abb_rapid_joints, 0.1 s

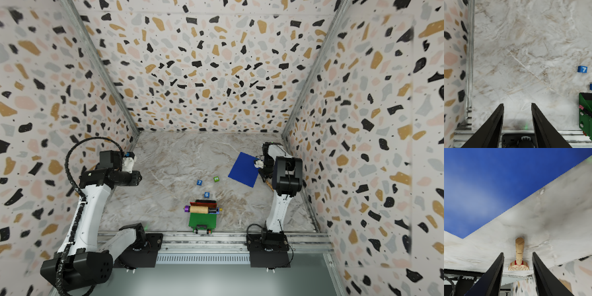R joints -5 118 86 -70 8 -35, 330 -358 35, -22 -13 -97, 51 -86 0, 44. L joints 11 58 60 -64 6 9, 233 334 198, 48 -1 -87, 1 -100 1, 43. Camera -133 -52 872, 64 -3 -76, 0 -100 4
T_ROB_R: MoveAbsJ [-5.0,118.4,86.2,-70.3,8.1,-35.2], vmax, fine, tool0;
T_ROB_R: g_MoveTo 43.7;
T_ROB_L: MoveAbsJ [10.6,57.7,60.2,-64.2,5.6,9.4], vmax, fine, tool0;
T_ROB_L: g_MoveTo 43.1;

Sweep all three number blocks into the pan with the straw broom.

T_ROB_R: MoveAbsJ [-5.6,118.5,83.7,-66.9,8.1,-35.2], vmax, fine, tool0;
T_ROB_R: g_MoveTo 44.5;
T_ROB_L: g_MoveTo 43.5;
